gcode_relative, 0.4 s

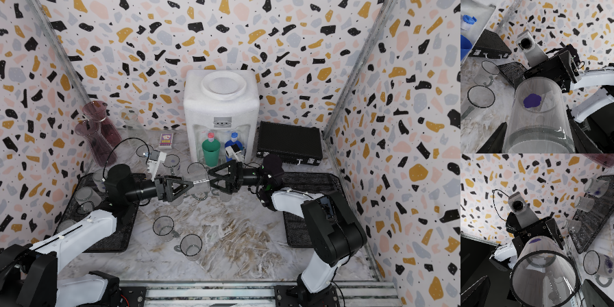R 296 -4 256, -5 100 5, 25 6 -97, 98. L 277 74 250, 29 -96 -3, -64 -22 73, 65. Camera -127 -31 872, 65 -3 -76, -1 -100 4

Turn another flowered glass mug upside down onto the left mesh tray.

T1 G91 G1 X22.8 Y-36.3 Z-23.9 A-13.7 B-15.2 C-12.8 S98.0
T2 G91 G1 X28.4 Y90.6 Z-14.6 A15.0 B3.1 C20.4 S48.5
